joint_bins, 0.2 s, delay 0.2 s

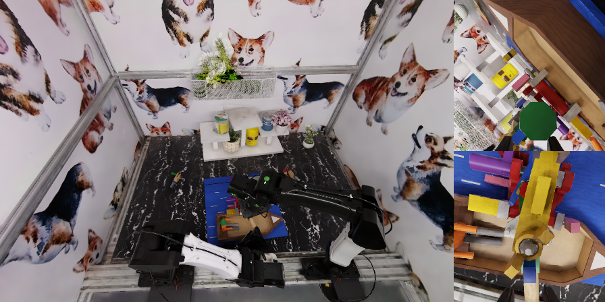R joints 63 96 84 -69 11 46, 177 -16 162, 23 6 -97, 30 -95 1, 21. L joints -96 97 53 -28 -62 56, 110 -26 113, 86 -23 -45, -20 66 -72, 28. Camera -145 74 863, 66 -1 -75, -3 -100 -2

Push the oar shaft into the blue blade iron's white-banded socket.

128 128 128 128 128 128 59 125 127 130 119 128 122 75
